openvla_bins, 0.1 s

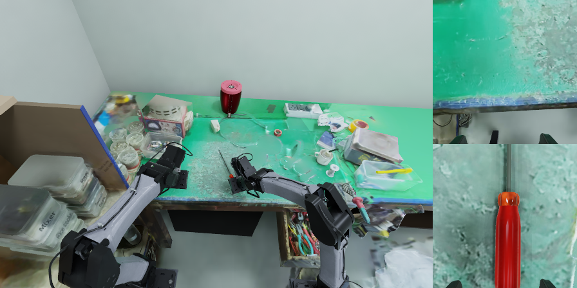R 97 185 928, -19 23 95, 94 -24 24, 57. L -156 142 794, 1 22 98, 100 7 -3, 54. Camera 868, 3 -67 -74

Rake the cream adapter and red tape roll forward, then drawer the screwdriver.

127 130 132 129 128 128 157 128 128 128 128 128 128 152
